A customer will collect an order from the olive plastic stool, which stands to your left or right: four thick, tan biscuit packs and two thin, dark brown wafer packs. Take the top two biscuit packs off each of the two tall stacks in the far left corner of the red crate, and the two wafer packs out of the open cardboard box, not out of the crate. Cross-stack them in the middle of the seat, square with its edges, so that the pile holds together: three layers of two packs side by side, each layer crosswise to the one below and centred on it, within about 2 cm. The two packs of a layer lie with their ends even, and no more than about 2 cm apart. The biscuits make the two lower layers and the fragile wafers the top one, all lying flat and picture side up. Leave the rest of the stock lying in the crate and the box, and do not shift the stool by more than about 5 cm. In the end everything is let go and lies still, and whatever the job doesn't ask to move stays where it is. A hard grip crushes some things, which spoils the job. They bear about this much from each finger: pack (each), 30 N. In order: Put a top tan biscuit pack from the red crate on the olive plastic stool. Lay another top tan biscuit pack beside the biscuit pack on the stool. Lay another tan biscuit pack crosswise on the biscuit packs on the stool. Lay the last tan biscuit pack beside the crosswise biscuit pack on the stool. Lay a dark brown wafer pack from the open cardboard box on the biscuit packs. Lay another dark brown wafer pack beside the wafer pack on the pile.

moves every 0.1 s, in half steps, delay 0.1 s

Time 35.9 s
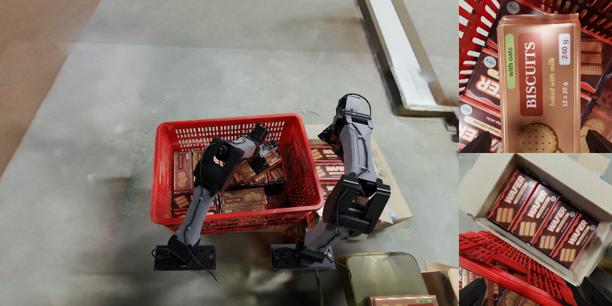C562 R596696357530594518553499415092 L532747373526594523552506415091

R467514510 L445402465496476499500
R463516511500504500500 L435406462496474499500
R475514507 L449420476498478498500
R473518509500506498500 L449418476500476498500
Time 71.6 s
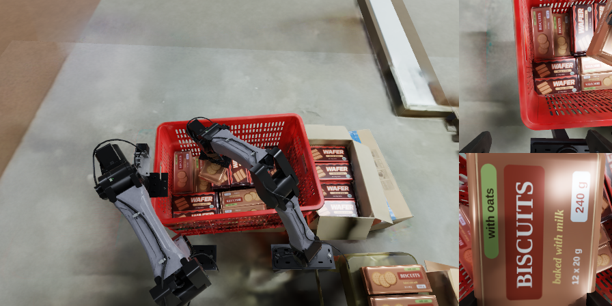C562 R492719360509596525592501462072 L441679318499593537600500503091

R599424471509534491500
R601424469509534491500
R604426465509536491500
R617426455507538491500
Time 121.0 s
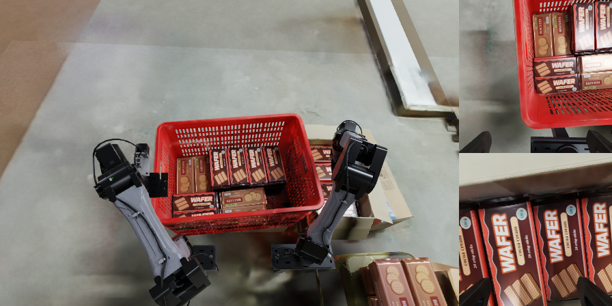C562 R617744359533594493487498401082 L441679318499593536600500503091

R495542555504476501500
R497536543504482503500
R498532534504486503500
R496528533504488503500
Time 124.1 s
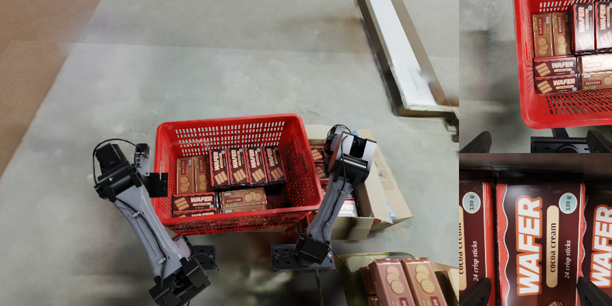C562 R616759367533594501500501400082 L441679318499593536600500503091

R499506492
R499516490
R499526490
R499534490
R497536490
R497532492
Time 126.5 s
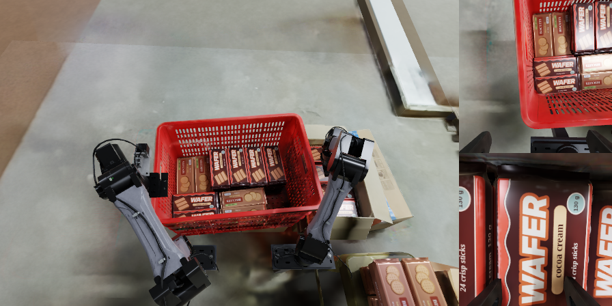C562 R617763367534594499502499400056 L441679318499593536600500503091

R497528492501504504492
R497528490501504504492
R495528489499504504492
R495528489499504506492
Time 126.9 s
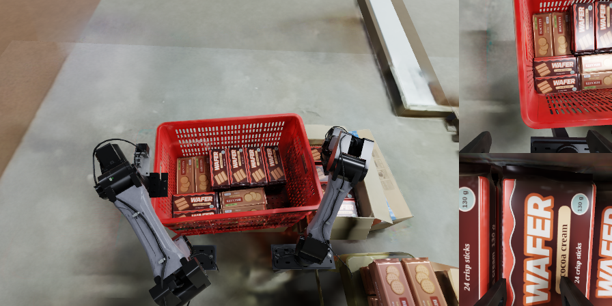C562 R617763368535594500502499400048 L441679318499593536600500503091

R493530489499504506492
R492530487499504506492
R490530487499504506492
R492530487499504506492
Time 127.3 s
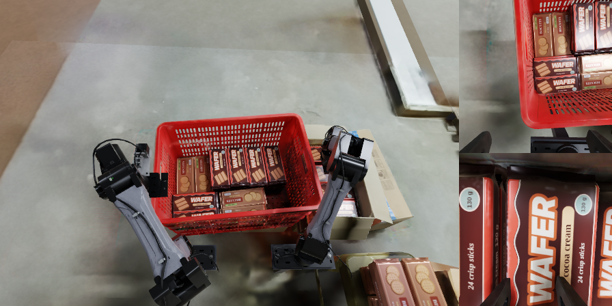C562 R617762368535593501503500400041 L441679318499593536600500503091

R492532485497504506492
R490532483497504506492
R492532481497504506492
R491534477495504509492
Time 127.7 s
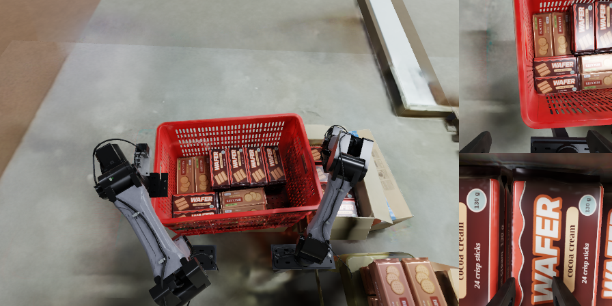C562 R617762370536593502503501400034 L441679318499593536600500503091

R491534475495504509492
R491534473493504509492
R491534473493504509492
R490534469491504509492
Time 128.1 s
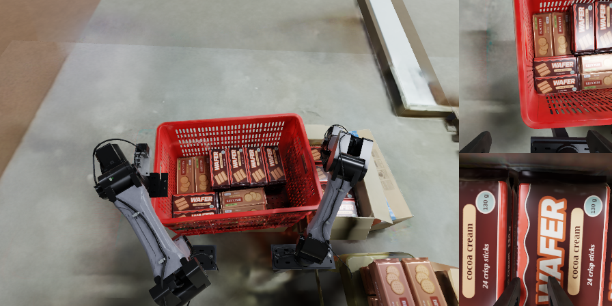C562 R617762371536593505503504400025 L441679318499593536600500503091

R490534465489504509492
R489534463489506509492
R490534465489506509492
R490534465489504507493
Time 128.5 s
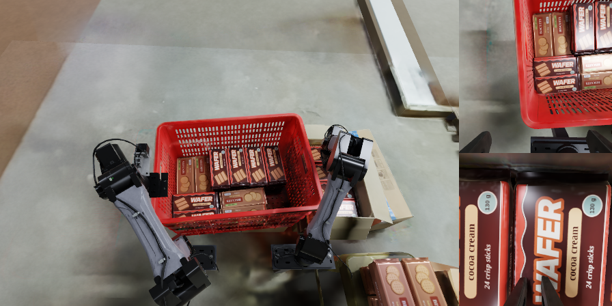C562 R617762371536593504503503400013 L441679318499593536600500503091

R490532467491504507495
R488532469491504507495
R488532471493504509495
R488532471493504509500
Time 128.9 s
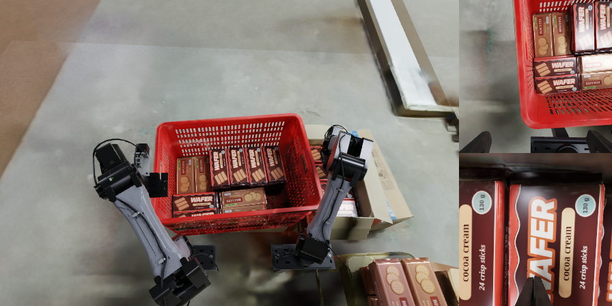C562 R617762370536593503503502400000 L441679318499593536600500503091

R488532471493504509500
R488532471493504509500
R488532471493504509500
R488514471493504509506
R488496471493504509500
R488480471493504509500
R489462473493504509500
R489444473493504509500
R489428475495504509500
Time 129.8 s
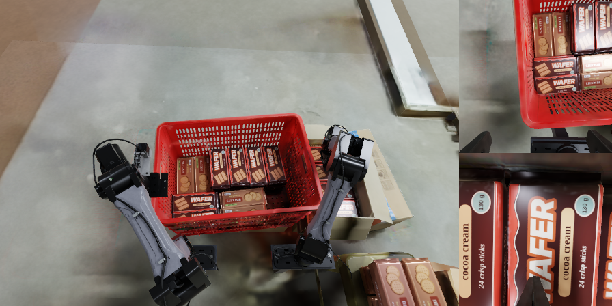C562 R616761369535594501503500400000 L441679318499593536600500503091

R494396481497504504500
R501366490
R506342481
R508328471
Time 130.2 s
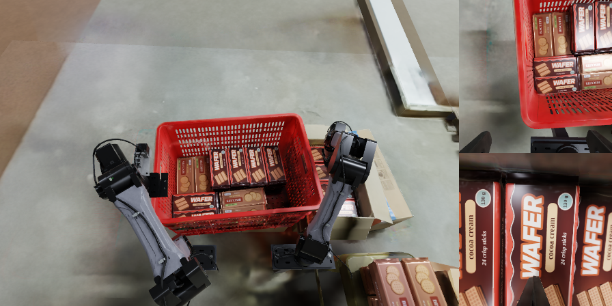C562 R615749368533594500503498400000 L441679318499593536600500503091

R516340432
R521356397
R521392380
R515422379493500505500
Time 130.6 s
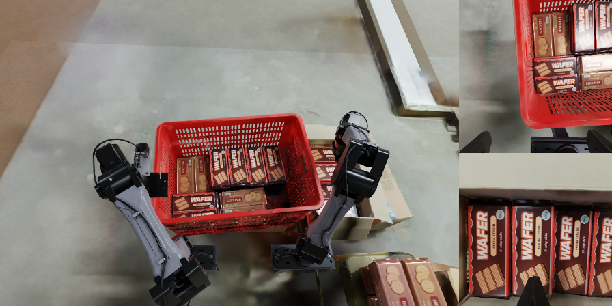C562 R619728358535594502500502400000 L441679318499593536600500503091

R509440394495498505500
R500456421495496505500
R500454423
R504450421
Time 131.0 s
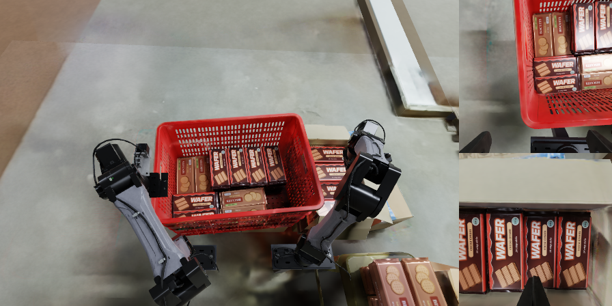C562 R621722346533594500501500400000 L441679318499593536600500503091

R506446404
R506450423
R504454423
R502460419
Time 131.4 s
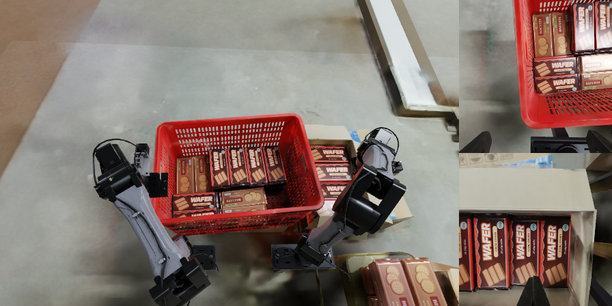C562 R624717336534594500500500400000 L441679318499593536600500503091

R502460403
R500460421
R499460426
R498464420500494502500
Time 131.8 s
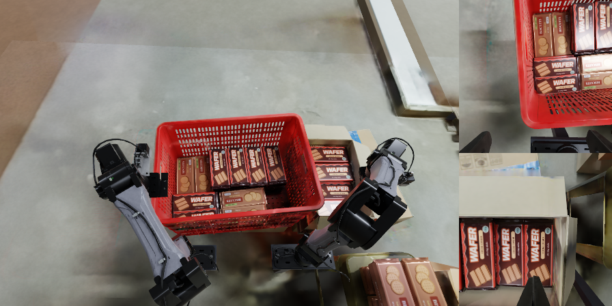C562 R627712324534594500500500400000 L441679318499593536600500503091

R500464405
R498468422
R495468428500494500500
R494472424500492502500
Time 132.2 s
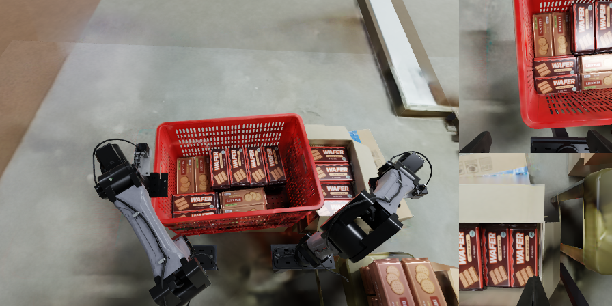C562 R630708312534594499499500400000 L441679318499593536600500503091

R495470412500492502500
R495470426
R491472433500492502500
R491476429500492502500
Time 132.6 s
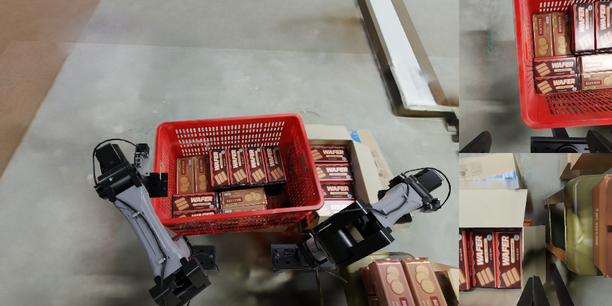C562 R632705300534594499499499400000 L441679318499593536600500503091

R495474416502492502500
R493476432502494502500
R492476438502490500500
R494474436502490500500
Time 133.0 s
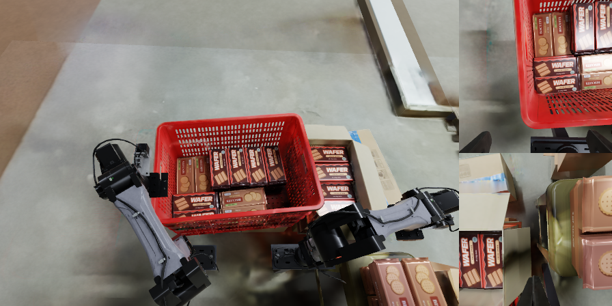C562 R634704288532595498499498400000 L441679318499593536600500503091

R498468424504490499500
R498466440503494496500
R503462445503490494500
R507460443505490493500
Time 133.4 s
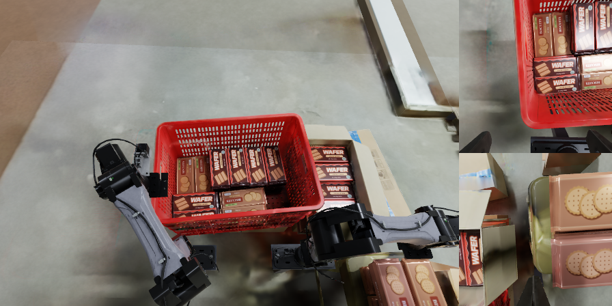C562 R634703276529596497499497400000 L441679318499593536600500503091

R513456428505490491500
R509462442503492494500
R510472448503490496500
R509480444504490498500
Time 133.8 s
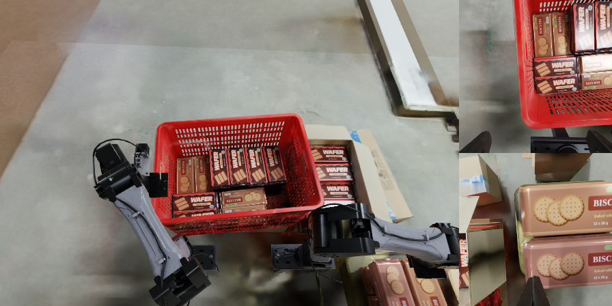C562 R637699264532595497499498400000 L441679318499593536600500503091

R511480430506490497500
R509478444504492498500
R512480448503490496500
R513484444503490496500
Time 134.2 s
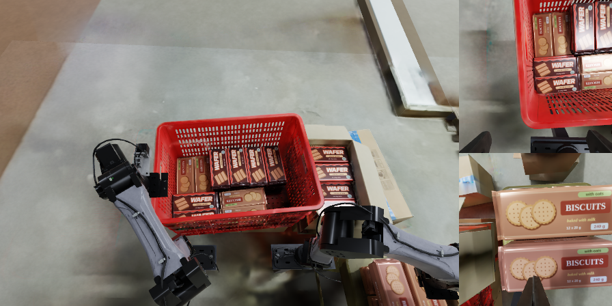C562 R639699252531595498499498400000 L441679318499593536600500503091

R515486430505492495500
R511486442503494496500
R512496450503492496500
R512506454503490494500
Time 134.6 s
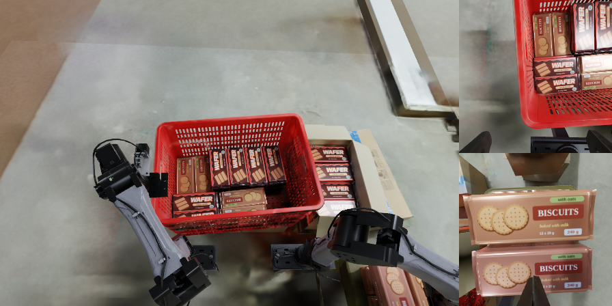C562 R640700240530596498500498400000 L441679318499593536600500503091

R516512448505492493500
R516508448503496492500
R520506467500496488500
R522506485498494486500
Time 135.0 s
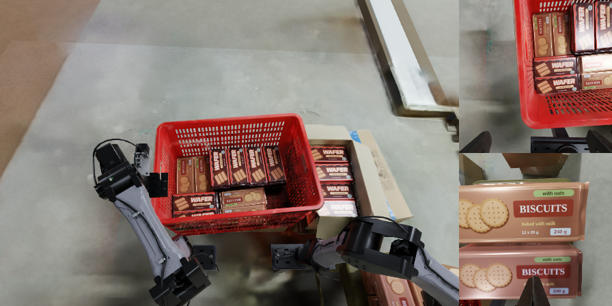C562 R640706233526596501501501400000 L441679318499593536600500503091

R520508496500496486500
R512516498503498490500
R506520501503498494500
R506518501503500494500
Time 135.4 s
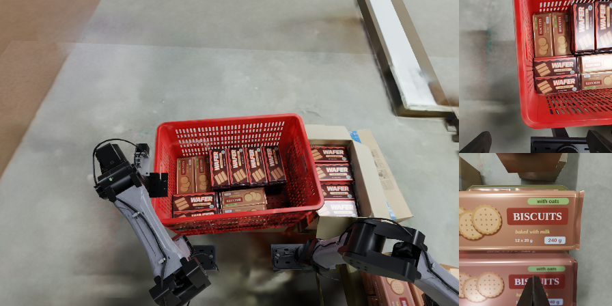C562 R642708233529596500503499400000 L441679318499593536600500503091

R506516501503500492500
R504516501503500494500
R504514501503500494500
R504508499503500494500
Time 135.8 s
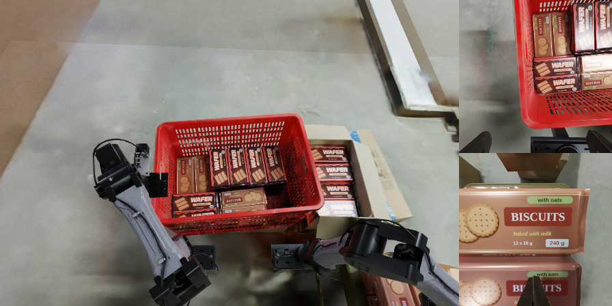C562 R642711232529596500503499400000 L441679318499593536600500503091

R504502501503500494500
R502500502503500494500
R502498502503500494500
R500500502503500494500
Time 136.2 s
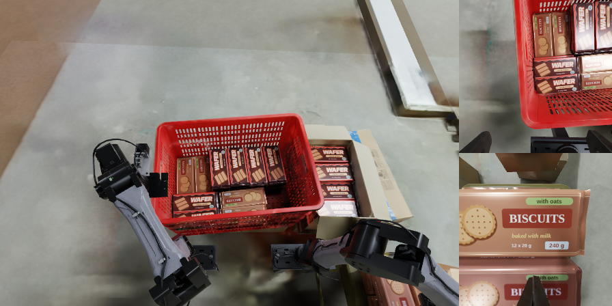C562 R642711232530596500503499400000 L441679318499593536600500503091

R501498504503500494500
R500498502503500496500
R502492502
R504492499
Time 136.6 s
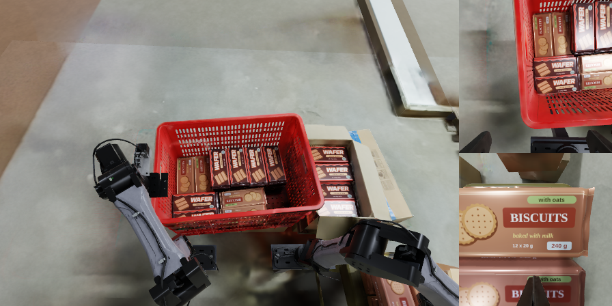C562 R642712233531595502503501400000 L441679318499593536600500503091

R502492500
R502492500
R500492500
R500494498
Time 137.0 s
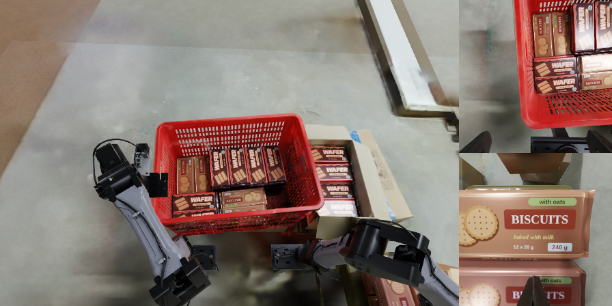C562 R642712233531595502503501400000 L441679318499593536600500503091

R496484519498500498540
R493474537500500498540
R486476564500502498540
R483486585500504500540
R477500590503506506540
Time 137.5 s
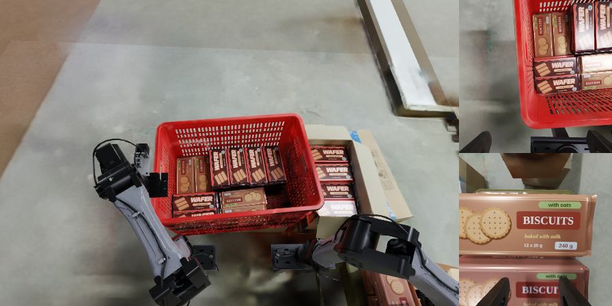C562 R642708240535594502506500400067 L441679318499593536600500503091

R476508582501508506525
R475510574499512506510
R474512578497512504500
R484506550494512503500
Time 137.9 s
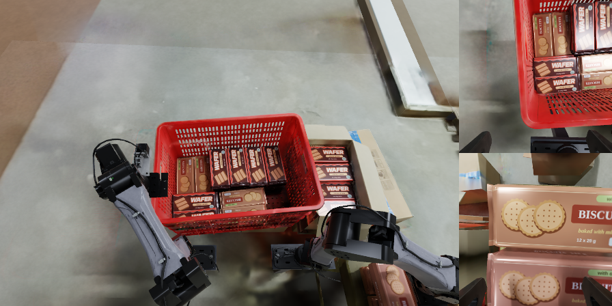C562 R638710256532594506508504400092 L441679318499593536600500503091

R488506548494514501500
R490510550494516501500
R484514565494514501500
R488510548494512501500
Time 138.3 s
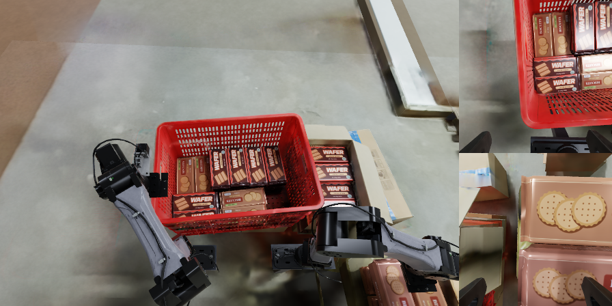C562 R635711268532595506509504400092 L441679318499593536600500503091

R489508544494516499500
R492510549492516499500
R488516564492514499500
R492510547494514497500
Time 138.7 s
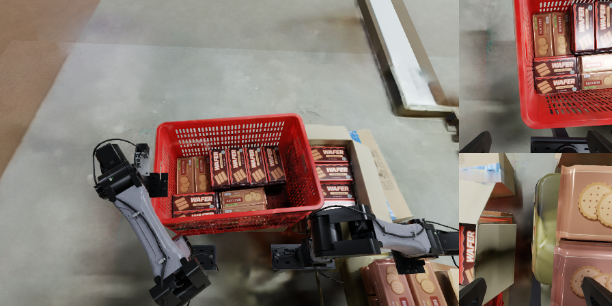C562 R633713279530595506510504401092 L441679318499593536600500503091

R493512541494518497500
R494510547493518495500
R490514564491516495500
R494514545493514495500
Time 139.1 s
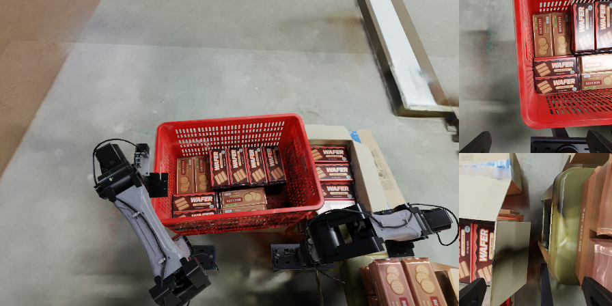C562 R630715291531595506509504401092 L441679318499593536600500503091

R495518539492518497500
R496524545492518497500
R492530562492516499500
R496526545492514499500
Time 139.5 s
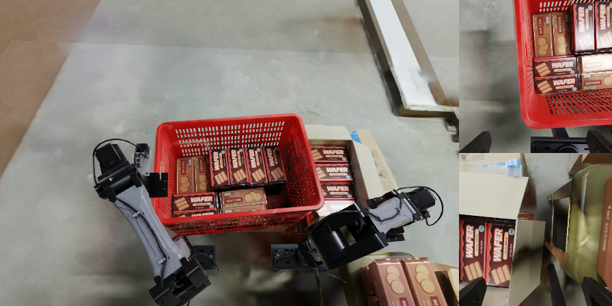C562 R628717301531595507509504400092 L441679318499593536600500503091

R499524540492518497500
R502522548491518495500
R500524566491516493500
R507516552493514493500
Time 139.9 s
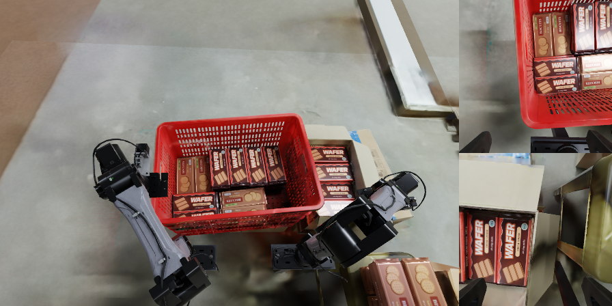C562 R624722311528596505508502400092 L441679318499593536600500503091

R515510553495516489500
R515510559495516489500
R511518573495514489500
R509514557495512491500
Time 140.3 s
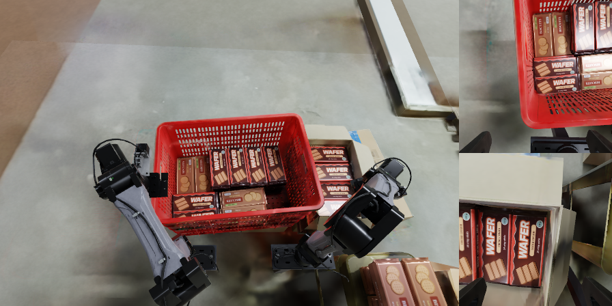C562 R622725321528596504507502400092 L441679318499593536600500503091

R509516553495514491496
R509518557495514491500
R507524574493512489500
R505520558493510491500
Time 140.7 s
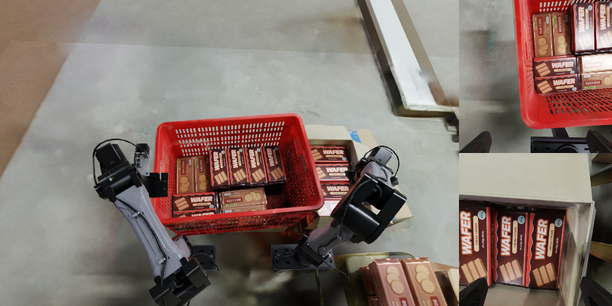C562 R621728332528596504506502400089 L441679318499593536600500503091

R507522554493512489500
R507526556493514489500
R505534570493512489500
R503528554493510491500
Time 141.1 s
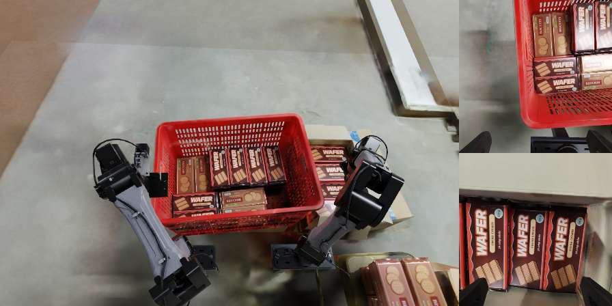C562 R619732343528596504506502400089 L441679318499593536600500503091

R504530550495512491500
R505534552493512489500
R502544566493510489500
R500538550493508489500
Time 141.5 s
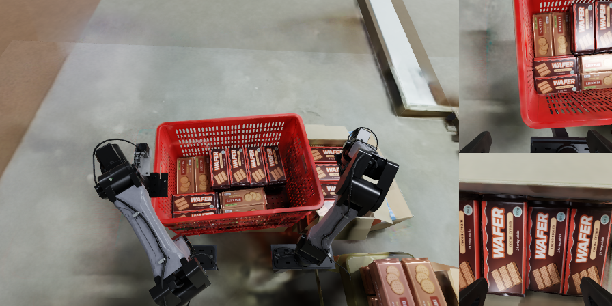C562 R618737353529596504504503400089 L441679318499593536600500503091

R502544544493508489500
R505546540493510489500
R506554546491510489500
R501552540491508489500
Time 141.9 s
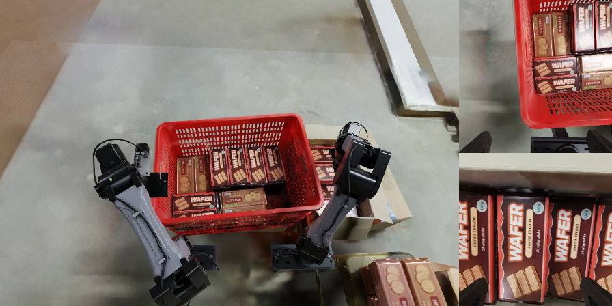C562 R616743362529596504504503400089 L441679318499593536600500503091

R503550522491508489500
R509544507493508489500
R512542498493508489500
R512540498493506489500
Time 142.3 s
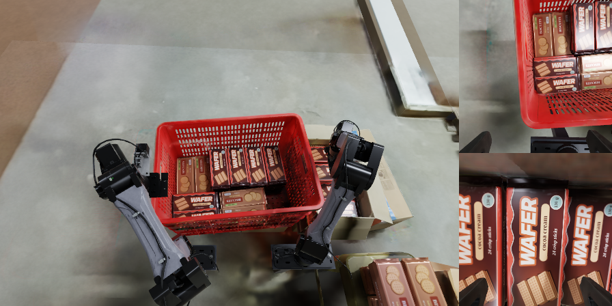C562 R615748365529596504503503400089 L441679318499593536600500503091

R510538497491506489500
R509538495491506489500
R509536495491506489500
R510534497491506489500
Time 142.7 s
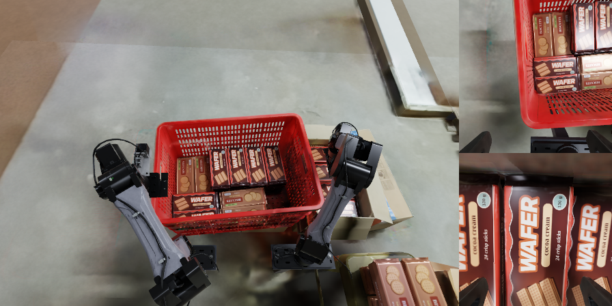C562 R615752366529596504503503400089 L441679318499593536600500503091

R508532497491506489500
R507526495491506489500
R507520495491504489500
R509516493493504489500
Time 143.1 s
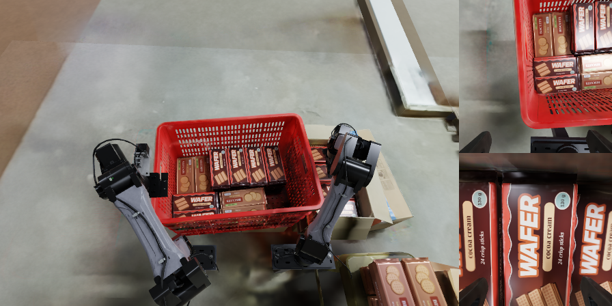C562 R615754366529596504502503400089 L441679318499593536600500503091

R509516493491504489500
R507516491491504489500
R507518489489504491500
R507514491491504491500
